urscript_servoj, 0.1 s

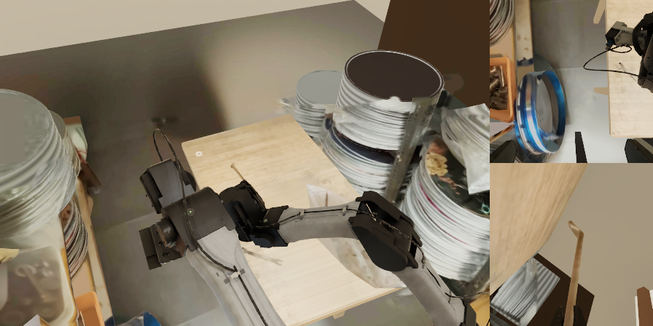R joints 44 134 98 7 60 -99, 513 70 136, 92 -31 -24, 36 47 80, 10. L joints 14 77 98 -83 6 11, 279 278 302, 48 0 -88, 1 -100 0, 92. Camera -154 320 933, 66 -25 -71, -35 -94 1
servoj([0.7743, 2.3403, 1.7159, 0.1283, 1.0455, -1.7269]) # right
rq_move(229) # right
servoj([0.2379, 1.3517, 1.7106, -1.4466, 0.1090, 0.1935]) # left
rq_move(0) # left

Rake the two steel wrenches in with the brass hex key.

servoj([0.7581, 2.5208, 1.8898, 0.1286, 1.0190, -1.8396]) # right
rq_move(255) # right
